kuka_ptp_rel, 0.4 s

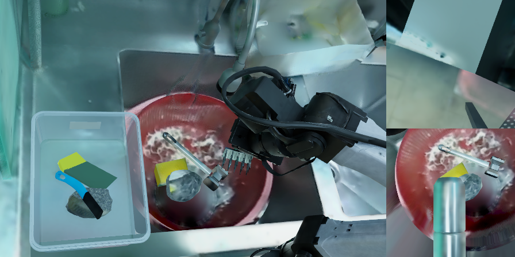R joints 29 72 65 -69 22 71, 245 -244 510, 39 -20 -90, -68 -72 -13, 19. L joints 41 91 110 -90 18 37, 270 478 621, 44 -2 -90, 1 -100 3, 92. Camera 75 193 1175, 28 -45 -85, -46 -84 29

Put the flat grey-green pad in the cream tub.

R: PTP_REL {A1 8.42, A2 3.65, A3 3.60, A4 -0.75, A5 -0.30, A6 2.68}
R: GRIP(0.0)
